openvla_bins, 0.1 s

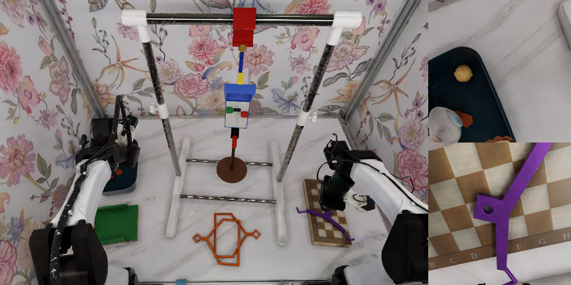R 360 202 840, 1 64 77, -35 72 -60, 25. L -278 27 860, 2 -5 100, 95 31 -1, 27. Camera 887, 0 -64 -77

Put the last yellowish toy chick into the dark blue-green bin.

128 128 128 128 128 128 70 120 124 133 123 120 128 45
